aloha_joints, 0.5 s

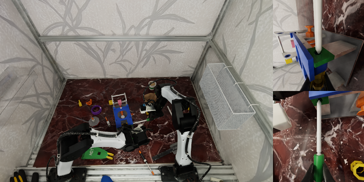R joints 11 120 90 -77 -29 -94, 309 -165 76, -34 42 -84, 94 24 -26, 16. L joints -70 115 70 -34 -60 11, 259 0 75, 84 22 -50, -49 -12 -87, 19. Camera -121 -72 892, 63 0 -78, -1 -100 0
[-1.223, 2.011, 1.215, -0.601, -1.046, 0.196, 0.20, 0.189, 2.087, 1.562, -1.341, -0.500, -1.638, 0.17]

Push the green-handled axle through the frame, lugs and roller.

[-1.223, 2.011, 1.215, -0.601, -1.046, 0.196, 0.00, 0.226, 2.075, 1.543, -1.305, -0.526, -1.592, 0.00]
